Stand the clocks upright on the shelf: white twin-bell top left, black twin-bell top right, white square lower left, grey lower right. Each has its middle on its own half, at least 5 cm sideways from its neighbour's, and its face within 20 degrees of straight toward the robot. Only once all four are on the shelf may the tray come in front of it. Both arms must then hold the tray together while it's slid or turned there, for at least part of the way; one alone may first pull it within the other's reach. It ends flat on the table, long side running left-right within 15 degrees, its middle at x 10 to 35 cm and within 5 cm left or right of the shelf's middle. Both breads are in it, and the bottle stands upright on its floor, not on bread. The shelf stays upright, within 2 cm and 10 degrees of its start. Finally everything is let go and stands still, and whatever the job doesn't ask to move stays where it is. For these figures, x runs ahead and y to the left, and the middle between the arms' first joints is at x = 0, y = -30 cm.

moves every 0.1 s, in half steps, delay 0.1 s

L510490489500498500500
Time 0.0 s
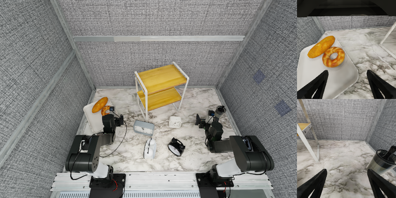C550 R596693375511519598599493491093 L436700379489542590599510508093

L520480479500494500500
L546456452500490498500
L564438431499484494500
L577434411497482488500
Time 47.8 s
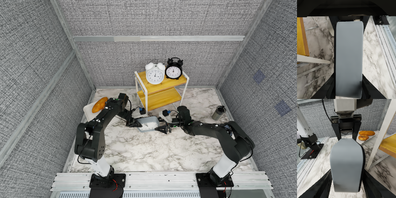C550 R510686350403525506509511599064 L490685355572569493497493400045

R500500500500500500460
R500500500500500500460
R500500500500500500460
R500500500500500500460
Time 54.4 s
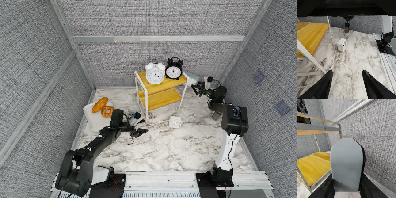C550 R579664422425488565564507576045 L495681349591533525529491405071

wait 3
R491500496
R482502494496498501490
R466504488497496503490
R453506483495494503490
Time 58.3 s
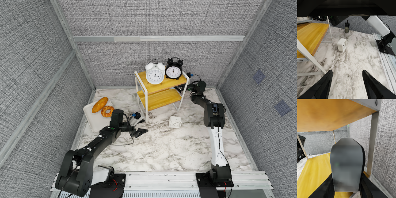C550 R545668426403488522522508597045 L495680349591533525529491405071

R500518500494498499490
R500512502
R500508502498500500538
R500508502498500500538
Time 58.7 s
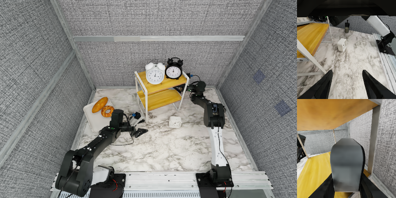C550 R545670426403489522521509597048 L495680349591533525529491405071

R500506502498500500532
R500508502
R500506502
hold
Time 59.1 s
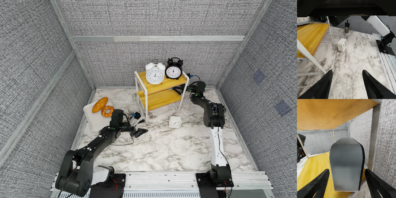C550 R545670426403489522521509597082 L495680349591533525529491405071

hold
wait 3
R502498500
R510500498
R518500498
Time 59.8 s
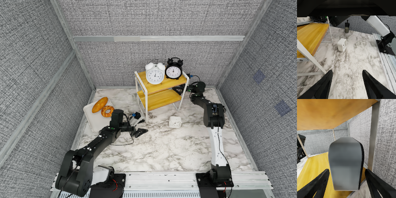C550 R545671426403489522521510597082 L495680349591533525529491405071

R532504494
R539508491
R555512491495498497500
R564516491491498496500
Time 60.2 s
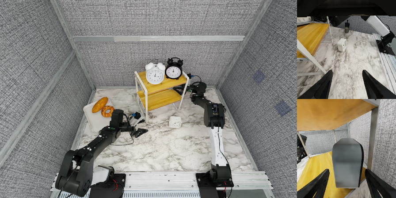C550 R547670425403488522521509597082 L495680349591533525529491405071

R570520491480500493500
R572522493470500489500
R574522484460500489500
R574496476462502489500
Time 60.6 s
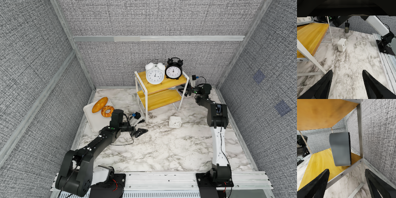C550 R558677426403493525523521595082 L495680349591533525529491405071

R571472462475506490495
R567466453485510487495
R561480444490516484495
R555498439493518481500
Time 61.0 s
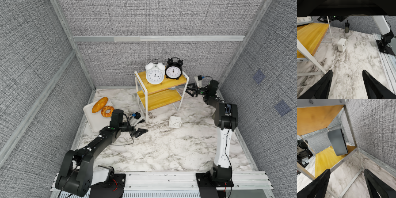C550 R569676422405502531530534589077 L495680349591533525529491405071

R547512431493520473500
R542518426494520466500
R531520414492514459500
R523520402491506455500
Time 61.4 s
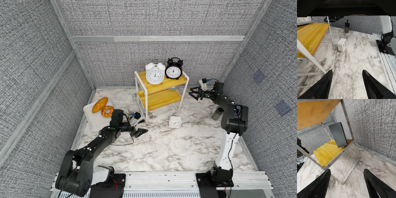C550 R577678415410515541544534583076 L495680349591533525529491405071

R507528383486494450500
R494538366479484447500
R472544342477468446500
R456544327476454444500
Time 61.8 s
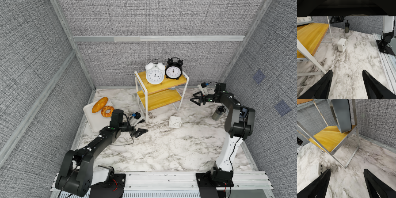C550 R579683402417540540552527581076 L495680349591533525529491405071

R434540322486438444500
R420532324497426443500
R431522350509426451500
R447512375514432457500
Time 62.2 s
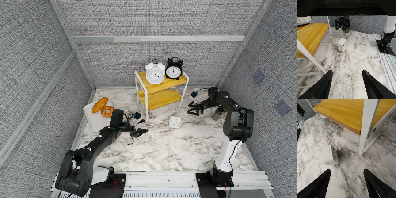C550 R569692381425565514533519592076 L495680349591533525529491405071

R473502416514452472500
R490496441510470483500
R498488459504484493500
R500484465502490500500
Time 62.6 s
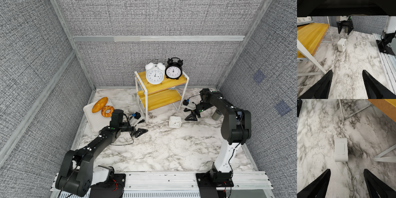C550 R564695372435576502513508599076 L495680349591533525529491405071

R496480468500494502500
R494478468499494504500
R495476470499496504500
R493476471499496504500
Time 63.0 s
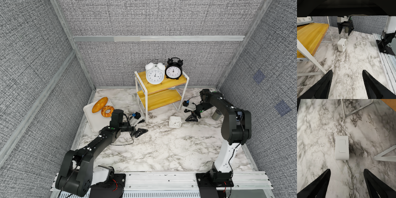C550 R564695371436577502511507599076 L495680349591533525529491405071

R494478475
R493486481
R493494489497498505500
R494500493
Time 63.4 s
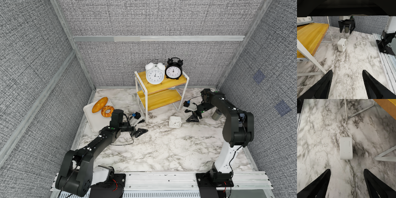C550 R564692369436577501510506599076 L495680349591533525529491405071

R495500497
R496498501
hold
hold
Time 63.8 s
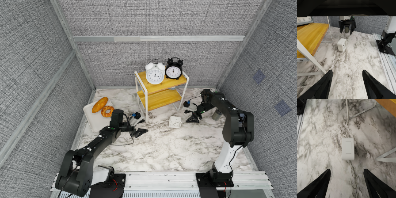C550 R564692368435576500509507599076 L495680349591533525529491405071

hold
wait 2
R492510502
R484520502
R466540502
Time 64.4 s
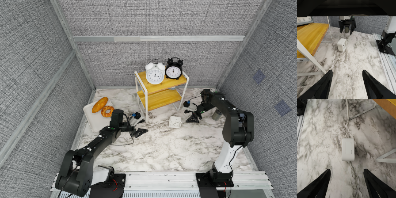C550 R563692368434576500509507599076 L495680349591533525529491405071

R451558502
R448562506
R452560514502506500500
R468546520504508499500
